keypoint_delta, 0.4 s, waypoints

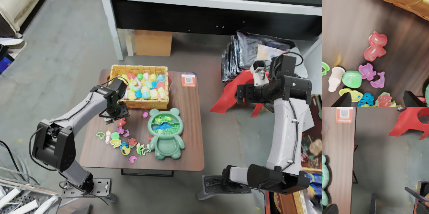R 353 619 410, -1 88 48, 100 1 1, 92. L -182 830 410, 3 99 11, 93 -7 37, 63. Camera 933, 2 87 50, 100 -2 0

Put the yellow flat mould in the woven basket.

R500500500 L488534422480508499504496443
